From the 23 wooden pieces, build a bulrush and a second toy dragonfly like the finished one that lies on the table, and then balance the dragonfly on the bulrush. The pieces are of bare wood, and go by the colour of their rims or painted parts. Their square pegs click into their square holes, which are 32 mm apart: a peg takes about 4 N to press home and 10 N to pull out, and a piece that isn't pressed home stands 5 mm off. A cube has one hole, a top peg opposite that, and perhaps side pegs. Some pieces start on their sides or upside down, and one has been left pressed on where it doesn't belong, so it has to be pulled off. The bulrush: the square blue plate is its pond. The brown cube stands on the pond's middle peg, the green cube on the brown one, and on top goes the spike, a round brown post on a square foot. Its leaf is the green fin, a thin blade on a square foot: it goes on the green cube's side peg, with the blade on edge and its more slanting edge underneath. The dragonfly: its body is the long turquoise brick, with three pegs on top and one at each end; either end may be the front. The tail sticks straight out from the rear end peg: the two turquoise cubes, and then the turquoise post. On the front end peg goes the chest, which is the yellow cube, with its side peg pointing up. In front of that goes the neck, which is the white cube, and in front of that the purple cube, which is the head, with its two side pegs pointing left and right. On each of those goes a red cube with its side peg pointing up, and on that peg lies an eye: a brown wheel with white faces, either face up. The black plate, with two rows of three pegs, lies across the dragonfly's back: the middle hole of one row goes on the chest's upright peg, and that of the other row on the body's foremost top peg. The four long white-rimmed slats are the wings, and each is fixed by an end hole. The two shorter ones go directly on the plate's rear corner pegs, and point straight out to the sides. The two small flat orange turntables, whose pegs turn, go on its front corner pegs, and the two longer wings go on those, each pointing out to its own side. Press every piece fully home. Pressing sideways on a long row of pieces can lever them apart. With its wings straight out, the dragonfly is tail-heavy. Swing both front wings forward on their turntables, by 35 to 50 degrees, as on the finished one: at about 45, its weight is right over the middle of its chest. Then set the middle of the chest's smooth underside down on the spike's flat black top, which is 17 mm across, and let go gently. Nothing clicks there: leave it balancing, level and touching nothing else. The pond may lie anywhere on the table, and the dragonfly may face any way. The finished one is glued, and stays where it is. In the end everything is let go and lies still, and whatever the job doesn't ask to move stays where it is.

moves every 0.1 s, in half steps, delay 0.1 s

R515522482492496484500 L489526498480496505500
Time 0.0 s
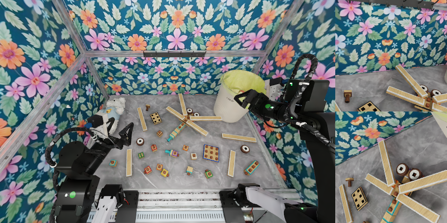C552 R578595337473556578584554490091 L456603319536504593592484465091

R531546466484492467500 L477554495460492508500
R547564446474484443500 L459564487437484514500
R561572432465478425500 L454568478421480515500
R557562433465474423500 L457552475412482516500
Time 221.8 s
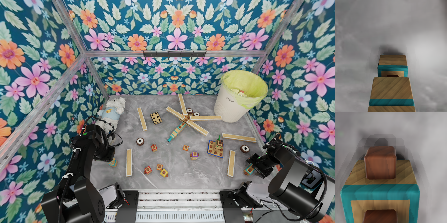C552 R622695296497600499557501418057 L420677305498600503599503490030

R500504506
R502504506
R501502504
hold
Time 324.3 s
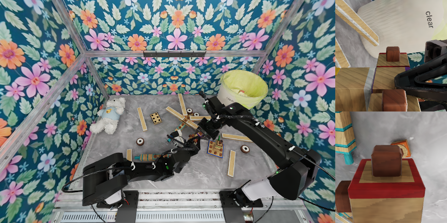C552 R541651327463593506570532436031 L539652324560517578537407492050

L500500500500500500460
L500500500500498500460
L498500501501498502469
L497502499501498502470
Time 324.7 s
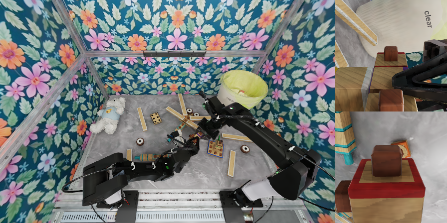C552 R541651327463593506570531436031 L539652324561516578536407491031

L499502498501500502470
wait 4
L500498500502500499490
L502492499501502497490
L510488511508504493490
L519484523513508489490
L523502541516508490490
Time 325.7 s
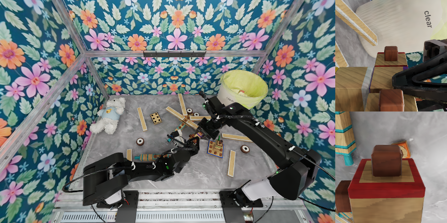C552 R541652328464593506570531436031 L539652324561515578536407491031

R494498496 L522518556515508495490
R487498486494496506500 L523522560510508499490
R479498476491492510500 L523526560505506502490
R470496462483488512500 L510520547503508503490
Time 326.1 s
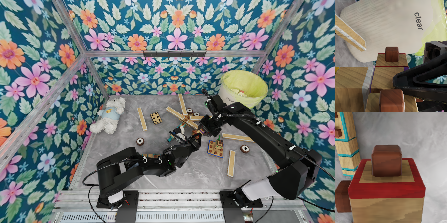C552 R546652334470594516568533435031 L543652331564507576530406483031

R461498448480486515500 L500514536505508502490
R455498439476484517500 L488518527506504500490
R454498436474482517500 L486522526508498497490
R455500433472482518500 L485530522506490500490
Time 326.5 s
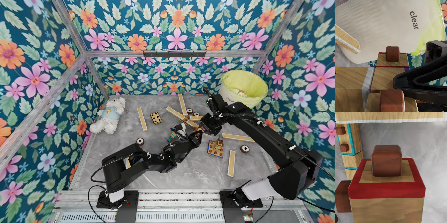C552 R547651337472594521567535434031 L545652334568503574527406478031

R455500431472482518500 L482538521503482503490
R455500433472482518500 L485534518497482510490
R455500433472482518500 L488530515492482513490
R454498434472484518500 L487538517487488517490
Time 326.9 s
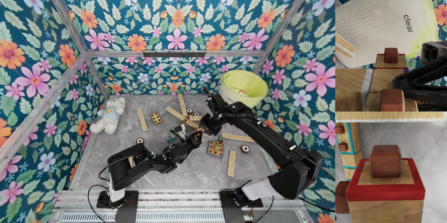C552 R547651336472594520568534435031 L545653334566498575524406476031

R454498436473486520500 L484546520484494520490
R453498438473486520500 L466542495477490525490
R453498438473486520500 L451538468470484530490
R455498439474486517500 L452518449473484524490
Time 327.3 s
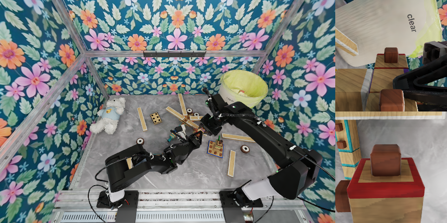C552 R546652335470594518569534436031 L545652333565503576528406480031

R464498451479488514500 L461498442479488518490
R479498471486494509500 L472498461487492511490
R489498487493498505500 L480500479492496507490
L487500492
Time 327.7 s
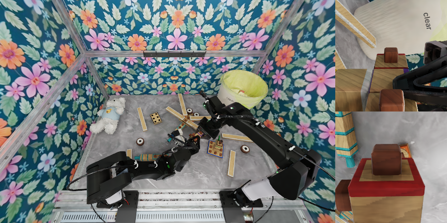C552 R541651328464593507570532436031 L540652325560516578536407491031

L490502495
R501500504 L490502497
R500500506 L492502496
R500500506 L492502496
R502500506 L492502496
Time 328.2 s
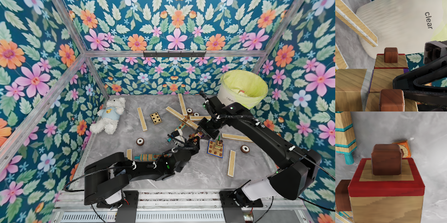C552 R541651327463593506570532436031 L539652325560517578536407492031

R502502506 L493504498
R505502507 L496504499
R505502509 L497504499
R507502508 L499504498
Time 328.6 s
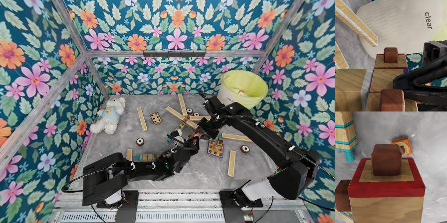C552 R540651327462592505570532436031 L539651324560517578536407492031

R507502508 L497504499
R507502508
R507500508
R507502508503502497490 L500502500501500502516
R506502506 L500502500501500502516
R506502506 L500502500501500502514
R503500508
R501500508 L503492501
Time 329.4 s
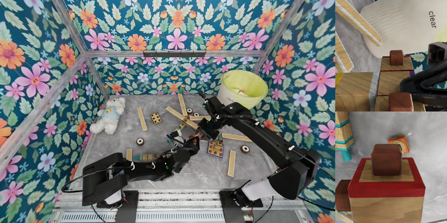C552 R541651326463593504570531435031 L538653324560518578538408492045

R500500506 L503492501
R500498506 L501494502
R498498505 L501494502501498497500
R497498503 L488496485500500500500
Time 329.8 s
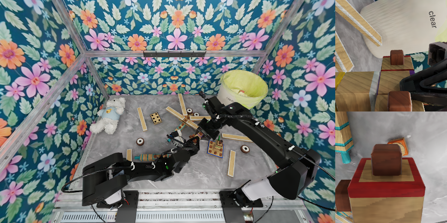C552 R541651326464593504570530435031 L538653324560518578538408492045

R497498503 L477498466499502504500
R501500504504498501490 L459510430500518519500
R503500503504496499490 L447522404501534534500
R529502505512486487490 L435546406503566558500
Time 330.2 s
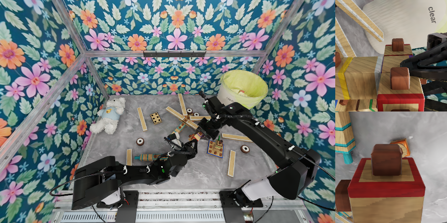C552 R541651327463593505570531436031 L533652318561520576542410490045

R555504506521478476490 L432568416506594578500
R577502503531466462490 L426578441506604591500
R592498496536460451490 L421588449508606595500
R584496486529462456490 L425588450505608598500
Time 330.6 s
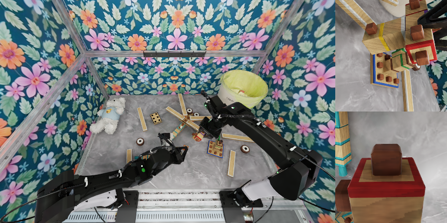C552 R547652330472595512579530446031 L520656312573539555562428469045

R575498484522470460490 L428568453505608594500
R557504487512480473490 L435548455503610586500
R546508486505488479490 L434544455500610585500
R533508486502492487490 L427548462499610587500
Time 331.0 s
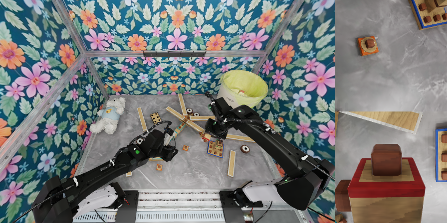C552 R555651329485597521589523460031 L509662312565571528568462437045

R524506485499494492490 L420544471502608590500
R517504483500496494490 L420542483504602590500
R516502484498496494490 L418542497508598588500
R514504485 L425546499506582578500
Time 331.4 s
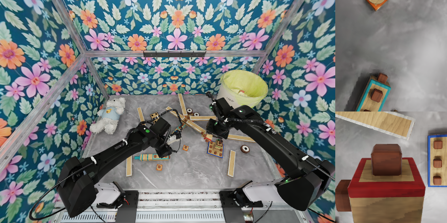C552 R557651330487597522590521462031 L501667314537593506539490409045

R514504485 L431550497502570567500
R512502485 L448552491498550549500
R509502490 L465552491495534535500
R505500496 L478542491495520521500
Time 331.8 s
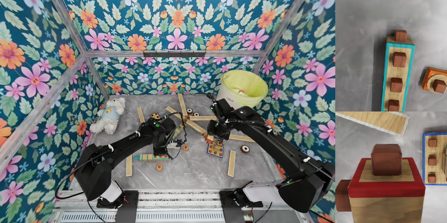C552 R558651328488597521591519463031 L493674315509600502511501401045

L485536486492510513500
L488526485493504509500
L493520487494502506500
L496516489493500505500
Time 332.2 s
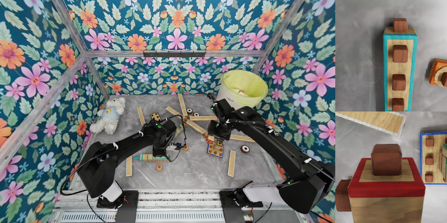C552 R559651328489597521591519463031 L491678315502600502503502400045

L495514487491500505500
L495514487491498505500
L495512487491498505500
L496510489493498505500
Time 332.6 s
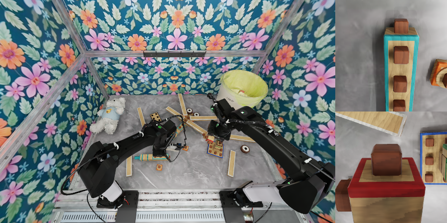C552 R559651328489597521591519463031 L491679315502600502502502400045

L496506489494498502500
L497504491
L497502492
L498500494
